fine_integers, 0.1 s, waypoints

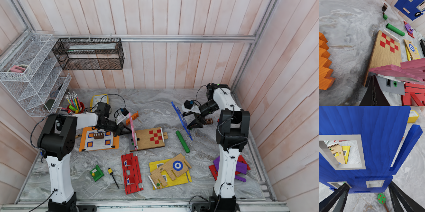R 387 -208 133, -15 77 -62, 99 13 -7, 78. L 390 96 34, 3 -81 -58, -82 -35 45, 1. Camera -124 -62 877, 64 -1 -77, -1 -100 0
38739,-20803,13333,-15673,-17314,-6734,7765,38970,9636,3432,20012,-10283,5717,148

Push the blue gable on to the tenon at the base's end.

40813,-15834,13333,-13676,-16223,-9669,6590,38756,9954,2839,20388,-10206,5438,157
